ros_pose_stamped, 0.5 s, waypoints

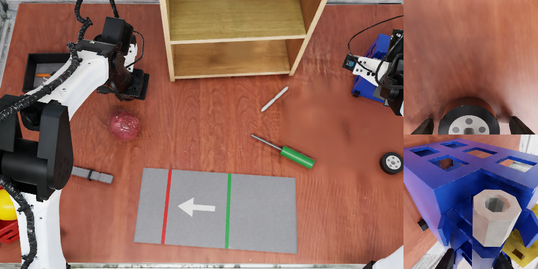R 463 -430 121, 53 -50 -69, 67 -25 70, 38. L 483 203 14, 24 -4 -97, -16 -99 0, 74. Camera 22 22 855, 37 0 -93, 0 -100 0
right_pose: {position: {x: 0.4626, y: -0.4299, z: 0.1206}, orientation: {x: 0.785, y: 0.477, z: 0.107, w: 0.381}}
right_gripper: {position: 0.0381}
left_pose: {position: {x: 0.4835, y: 0.2031, z: 0.0144}, orientation: {x: 0.989, y: -0.078, z: 0.124, w: 0.012}}
left_gripper: {position: 0.0739}

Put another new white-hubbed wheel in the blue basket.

right_pose: {position: {x: 0.4700, y: -0.4271, z: 0.1265}, orientation: {x: 0.783, y: 0.480, z: 0.123, w: 0.377}}
right_gripper: {position: 0.0380}
left_pose: {position: {x: 0.4827, y: 0.2052, z: 0.0134}, orientation: {x: 0.989, y: -0.075, z: 0.124, w: 0.007}}
